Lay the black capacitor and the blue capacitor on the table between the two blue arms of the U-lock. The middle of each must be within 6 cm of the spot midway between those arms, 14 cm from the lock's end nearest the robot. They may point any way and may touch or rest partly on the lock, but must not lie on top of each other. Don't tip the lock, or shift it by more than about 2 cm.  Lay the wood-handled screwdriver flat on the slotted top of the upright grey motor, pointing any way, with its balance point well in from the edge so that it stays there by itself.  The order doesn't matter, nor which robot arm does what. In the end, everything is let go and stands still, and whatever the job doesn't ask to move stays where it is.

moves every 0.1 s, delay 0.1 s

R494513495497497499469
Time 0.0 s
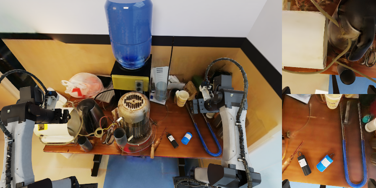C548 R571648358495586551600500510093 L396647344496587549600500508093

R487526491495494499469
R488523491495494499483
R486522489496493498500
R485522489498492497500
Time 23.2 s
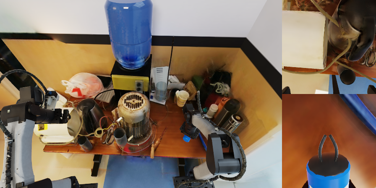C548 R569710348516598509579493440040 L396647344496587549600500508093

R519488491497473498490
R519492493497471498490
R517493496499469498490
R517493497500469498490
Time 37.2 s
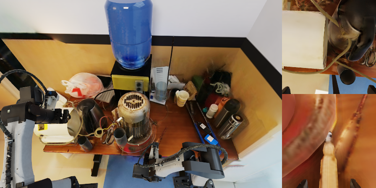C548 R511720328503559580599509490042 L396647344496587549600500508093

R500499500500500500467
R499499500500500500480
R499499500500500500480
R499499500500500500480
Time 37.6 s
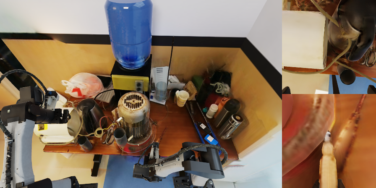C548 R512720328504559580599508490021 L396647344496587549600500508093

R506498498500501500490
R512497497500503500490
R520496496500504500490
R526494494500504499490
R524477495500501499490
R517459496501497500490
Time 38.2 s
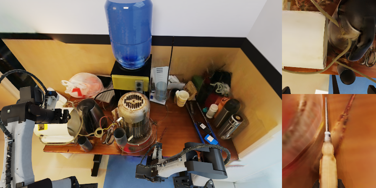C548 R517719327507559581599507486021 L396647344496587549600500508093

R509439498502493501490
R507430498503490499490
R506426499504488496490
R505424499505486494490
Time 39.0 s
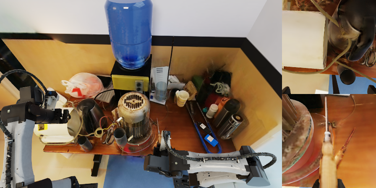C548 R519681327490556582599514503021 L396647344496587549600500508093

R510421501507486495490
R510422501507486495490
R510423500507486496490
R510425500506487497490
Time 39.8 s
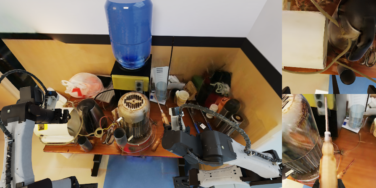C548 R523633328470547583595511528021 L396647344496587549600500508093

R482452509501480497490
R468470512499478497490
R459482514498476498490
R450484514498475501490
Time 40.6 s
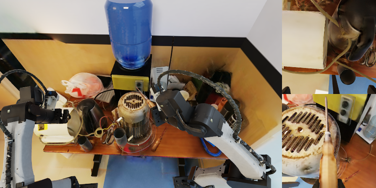C548 R507624341457559569586502552021 L396647344496587549600500508093

R461473509503483510490
R460473513503484510490
R463478511503486509490
R471483506502487508490
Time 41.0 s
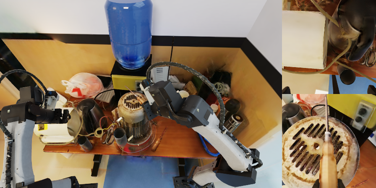C548 R497624346450561561579505561021 L396647344496587549600500508093

R477483502503489508490
R482484500503491507490
R483486500502492506490
R484487500502493506490
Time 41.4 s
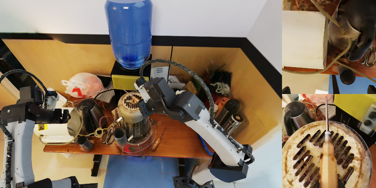C548 R492625348446562557576505565021 L396647344496587549600500508093

R487490499501494506490
R490493497501494505490
R491496497500495504490
R491499497500495503490
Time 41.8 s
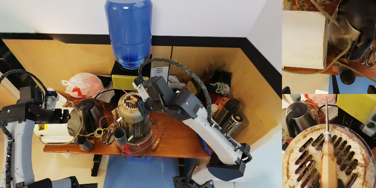C548 R491625349445562556574506566021 L396647344496587549600500508093

R492499496500495503490
R493499495499495503490
R494499494499496502490
R495499494499496502490
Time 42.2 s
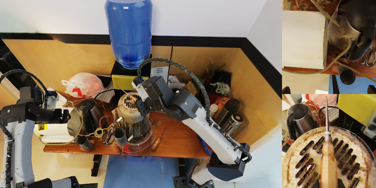C548 R490626350444561556574507567021 L396647344496587549600500508093

R495499494499496502490
R495499494499496502490
R495499493499496502490
R495499494499496502490
R496499494499496502490
R496499493499496502490
R496499493499496502490
R496499493499496501490
R496499493499496501490
R496499493499496501490
R496499493499496501490
R496499493499496501490
R496499493499496501490
R497499494499496501490
R497499494499497502490
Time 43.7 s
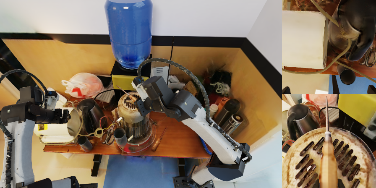C548 R490626350443560556574507567021 L396647344496587549600500508093

R498499494498497502490
R498499494498497502490
R498499495499497501490
R498499495499497501490
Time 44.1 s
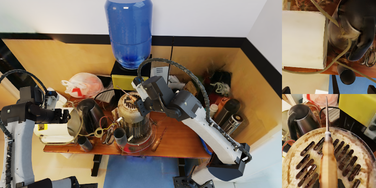C548 R490626350443560556573507568021 L396647344496587549600500508093

R498499495
R498499495
R498499495
R498499495
R498499495
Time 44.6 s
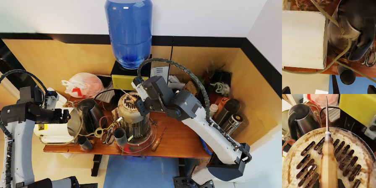C548 R489626350442560555573507568021 L396647344496587549600500508093

R499499496
R500499497
R500499497
R500499497
R500499497
R500499497
R500499498
R500499498
R501499498
R501499498
R501499498
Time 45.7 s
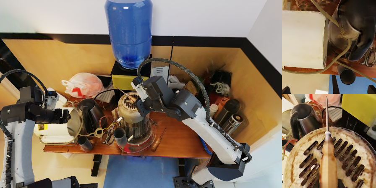C548 R489626349441560554572508569020 L396647344496587549600500508093

R501499498500500500523
R501499498500500500523
R501499499500500500519
R503500502
R504500503501503499500
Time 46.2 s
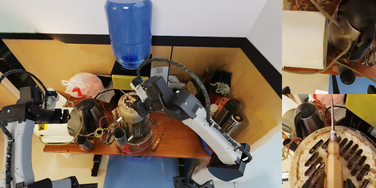C548 R488625348439560552570510571042 L396647344496587549600500508093

R504500503501503499500
R509488497504503502500
R514476492507504505500
R526464478511505509519
R536451468515505513519
R538449470516507514510
R535451478515508514500
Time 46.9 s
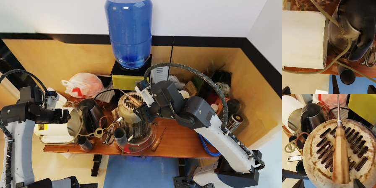C548 R494619338435554553567509574060 L396647344496587549600500508093

R521469495511509509500
R509484507506509505500
R502491513504508503500
R501491512504507503500
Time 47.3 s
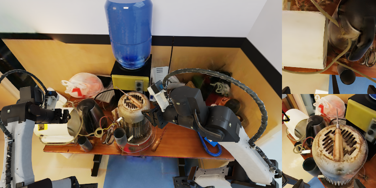C548 R501611332432545557567508574060 L396647344496587549600500508093

R502490511504507504500
R503489510504507504500
R502488510504507505500
R503487510504507505500
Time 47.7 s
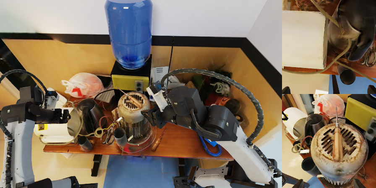C548 R501612333433546558568508573060 L396647344496587549600500508093

R502487509504507505500
R502486509505506505500
R502486509505506505500
R502486509505506505500
R503486509505506505500
R503486509505506505500
R503486509505506505500
R503485509505506505500
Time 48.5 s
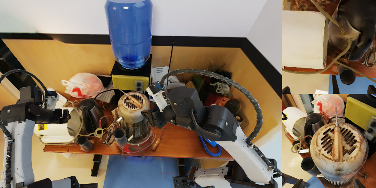C548 R501613333433547558568508573060 L396647344496587549600500508093

R503484509505506505500
R502485508505505505500
R502485507504505506500
R501485507504505506500
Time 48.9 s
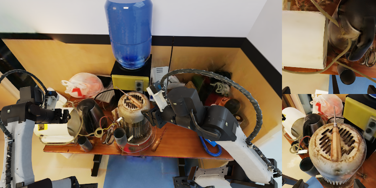C548 R501613333434546559569507572060 L396647344496587549600500508093

R501485507504505506500
R501485507504505505500
R501486506504504505500
R501486506504504505500
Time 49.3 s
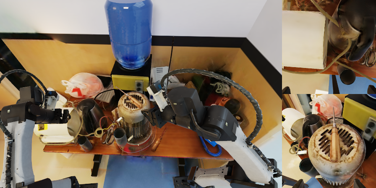C548 R501613334434546559569507572060 L396647344496587549600500508093

done
